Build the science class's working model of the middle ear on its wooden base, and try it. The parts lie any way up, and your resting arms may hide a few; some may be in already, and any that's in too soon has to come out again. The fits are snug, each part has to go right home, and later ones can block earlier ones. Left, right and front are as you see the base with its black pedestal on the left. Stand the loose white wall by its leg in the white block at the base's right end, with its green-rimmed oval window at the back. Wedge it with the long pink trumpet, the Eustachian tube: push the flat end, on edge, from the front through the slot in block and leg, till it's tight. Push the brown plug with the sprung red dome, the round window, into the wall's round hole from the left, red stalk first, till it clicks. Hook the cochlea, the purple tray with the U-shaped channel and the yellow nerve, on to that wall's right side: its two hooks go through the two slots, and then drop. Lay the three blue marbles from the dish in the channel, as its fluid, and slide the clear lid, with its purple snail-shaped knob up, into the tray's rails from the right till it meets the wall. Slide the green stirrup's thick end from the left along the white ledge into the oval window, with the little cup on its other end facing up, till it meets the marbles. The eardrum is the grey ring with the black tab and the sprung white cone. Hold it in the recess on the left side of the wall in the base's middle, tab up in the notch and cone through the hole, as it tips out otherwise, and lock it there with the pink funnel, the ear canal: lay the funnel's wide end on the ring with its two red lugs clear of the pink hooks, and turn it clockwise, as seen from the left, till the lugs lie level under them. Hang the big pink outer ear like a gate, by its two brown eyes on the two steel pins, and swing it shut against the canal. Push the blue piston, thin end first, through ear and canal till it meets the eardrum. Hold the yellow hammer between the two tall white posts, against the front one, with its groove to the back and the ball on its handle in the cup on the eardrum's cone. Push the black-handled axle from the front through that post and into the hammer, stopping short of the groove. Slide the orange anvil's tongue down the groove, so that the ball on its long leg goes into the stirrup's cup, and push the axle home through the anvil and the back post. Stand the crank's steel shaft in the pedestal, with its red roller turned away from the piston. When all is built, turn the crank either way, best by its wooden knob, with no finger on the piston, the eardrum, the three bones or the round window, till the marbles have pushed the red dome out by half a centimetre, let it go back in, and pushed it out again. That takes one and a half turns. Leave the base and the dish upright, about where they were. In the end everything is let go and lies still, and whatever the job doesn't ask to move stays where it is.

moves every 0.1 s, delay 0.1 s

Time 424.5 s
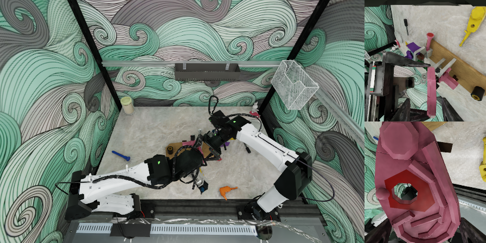C550 R517663335433571477574559466088 L517656327551565556434571478044

L504515505498501502500
L503513503498501502500
L501511502498501502500
L501510502498501502500
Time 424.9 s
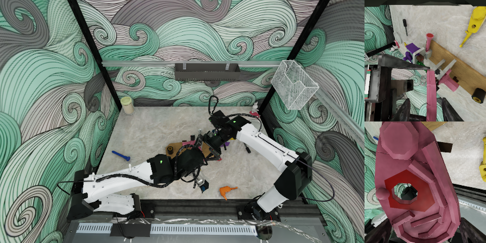C550 R517663335433571477574559466088 L518658328551565556433571478044

L500510502498501502500
L500511501498501502500
L499510501498501502500
L500506500
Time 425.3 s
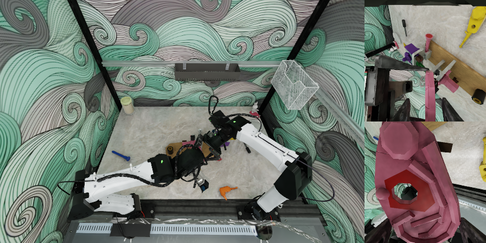C550 R517663335433571477574559466088 L518660328551567555432570477044

hold
hold
hold
hold
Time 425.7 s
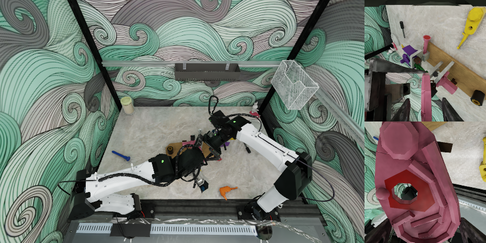C550 R517663335433571477574559466088 L518660328551567554432570477044

L500499500500499500460
L500500500500499500460
L500499500500499500478
L499499500500499500489
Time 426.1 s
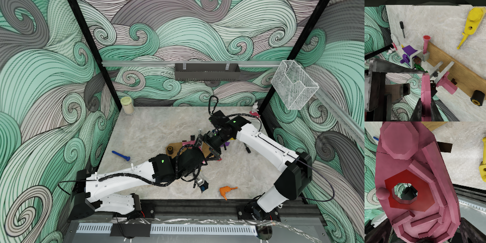C550 R517663335433571478574559466088 L518660328551567554432570477012

L499499500500500500489
L500499500500500500489
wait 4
R500499500500500500514
R500499500500500500508
R500499500500500500507
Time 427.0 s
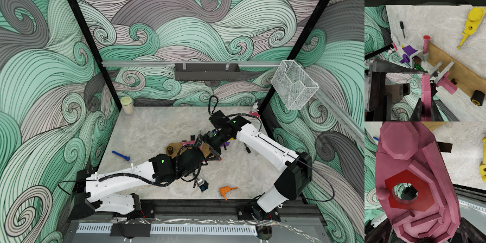C550 R517663335433571478573559466094 L518661328550568554431569477012

L501498500
R501501499 L501496500
R501501499 L502496500
R503499499 L501496500
R506496500 L501496500
R509494499 L501496500
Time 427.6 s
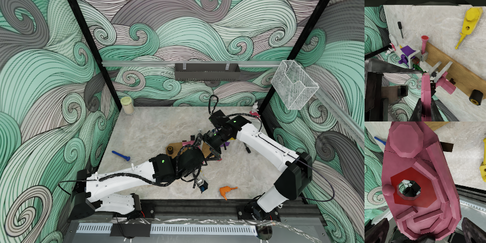C550 R517662335433571478574559466094 L518661328550568553431568477012

R511492499499499499500 L501496500
R514490499 L501497500
R516487498498498499500 L501497500
R520482502499498499500 L501497500
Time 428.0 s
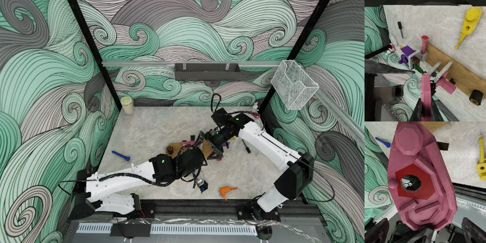C550 R521659336433571478573559466094 L518661328550568553431568477012

R523478506500499500500 L501497500
R524486504505497499500 L492491496496494498490
R524496499510494498500 L484485491491488497490
R526503494516492496500 L482479497488482494490
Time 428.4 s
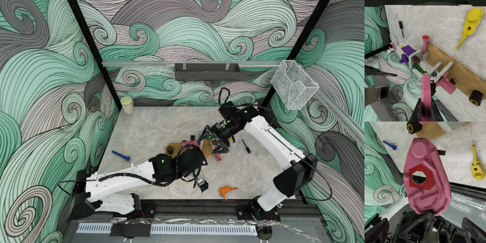C550 R526653340432571481573561469094 L517659327550568553434570472012

R529503495523491496500 L482478503487478492490
R533500496527492496500 L483486509487477493490
R533498500530492496500 L484493512486476494490
R531500503531492496500 L484499516486476495490
